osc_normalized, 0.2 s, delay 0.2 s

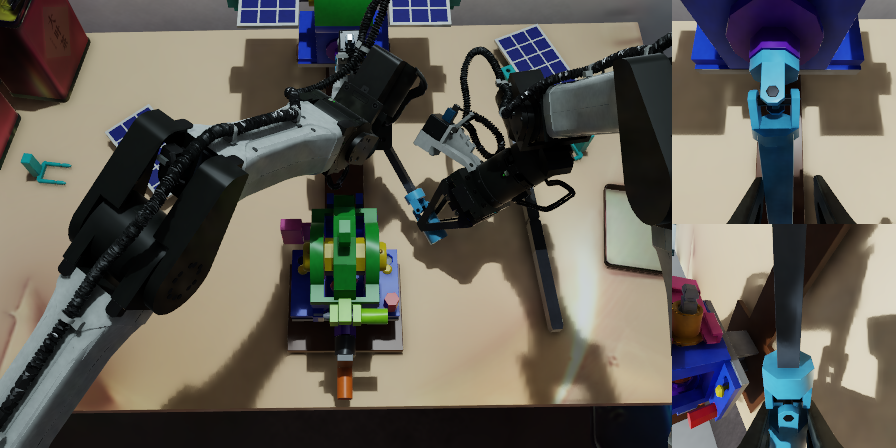R 374 -128 65, -20 72 -67, 48 -52 -70, 24. L 524 -24 85, 65 0 -76, 1 -100 1, 36. Camera 12 -7 856, 41 0 -91, -1 -100 -1

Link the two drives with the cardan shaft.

[0.000, 0.000, 0.000, 0.000, 0.000, 0.000, 1.00, -0.001, -0.002, 0.005, 0.000, 0.000, 0.000, 0.23]
